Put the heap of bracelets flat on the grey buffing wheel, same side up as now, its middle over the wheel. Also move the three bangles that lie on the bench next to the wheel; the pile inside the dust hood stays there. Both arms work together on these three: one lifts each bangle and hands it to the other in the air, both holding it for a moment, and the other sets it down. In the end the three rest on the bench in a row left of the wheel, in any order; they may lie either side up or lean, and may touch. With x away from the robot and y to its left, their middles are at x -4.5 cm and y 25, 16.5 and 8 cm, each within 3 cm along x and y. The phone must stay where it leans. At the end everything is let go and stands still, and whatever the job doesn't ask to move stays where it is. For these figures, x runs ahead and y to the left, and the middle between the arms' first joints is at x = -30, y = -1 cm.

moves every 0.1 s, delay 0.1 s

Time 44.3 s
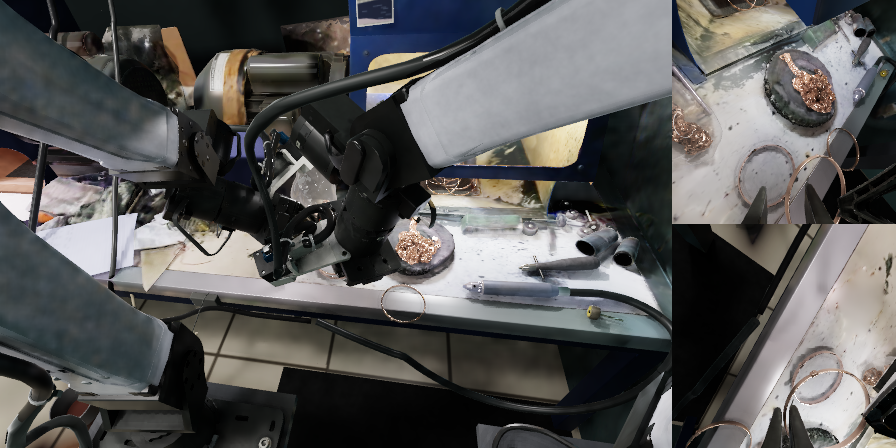C545 R495597321471593522465468588003 L490595335577562515550454427022

L498505497499499502495
L498505498499500502495
L498505498500500502495
L498504499500500502495
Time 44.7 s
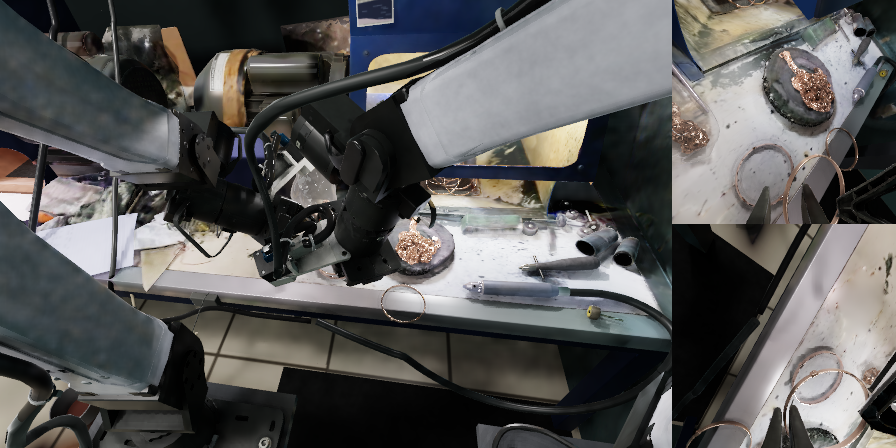C545 R495597321471593522465468588003 L490595335577562514550454427017

L498503499500500502495
L499502500500500501495
L499501500500500501495
L500501499500500500495
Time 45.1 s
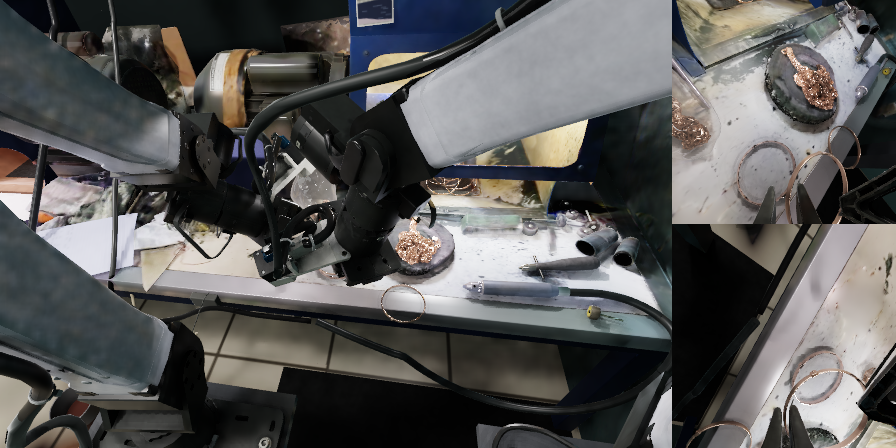C545 R495597321471593522465468588003 L490596335577563514551454427009

L500500500501500500495
L499500500501500500495
L499500500500500500495
L499500501500500500495
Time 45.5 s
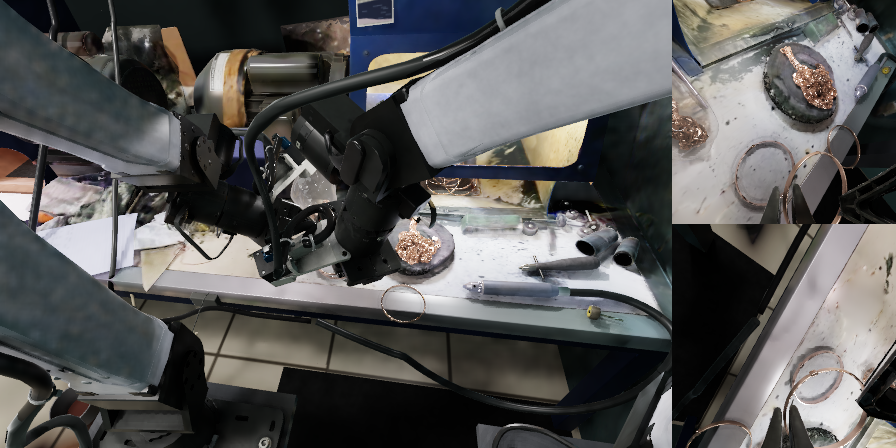C545 R495597321471593522465469588003 L490596335577563514551454427006

L499500501500500500508
L500500500
hold
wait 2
R500500500500500500517
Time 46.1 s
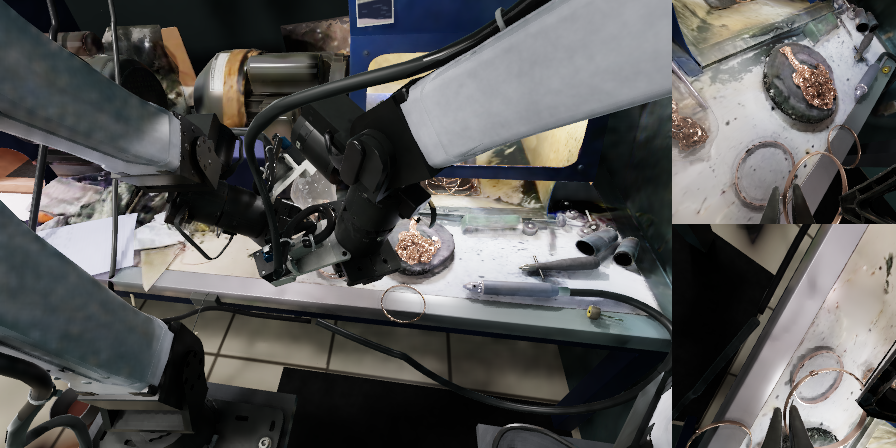C545 R495597321471593522465469588003 L490596335577563514551455427006

R500500500500500500517
R500500500500500500509
hold
hold
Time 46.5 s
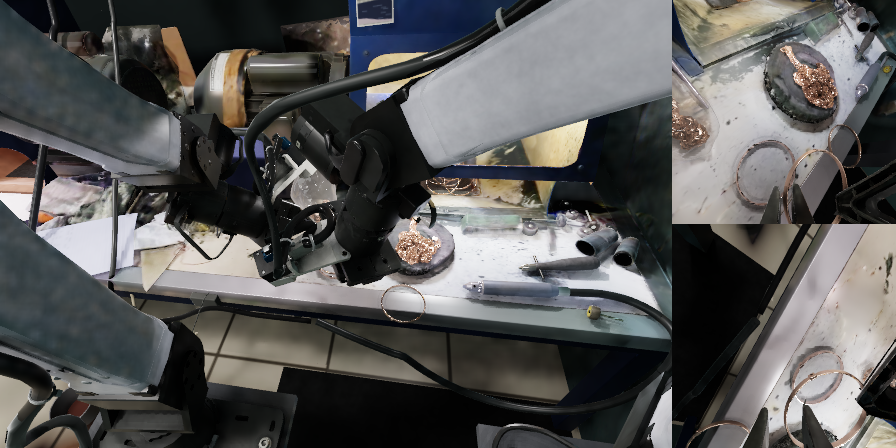C545 R495597321471593522465468588020 L490596335576563514551455427006

hold
R501497500
R503494499
R505490499
R505487500
R511491495497506502500 L494497504500497501500
R517496490494511503500 L488496506500494503500
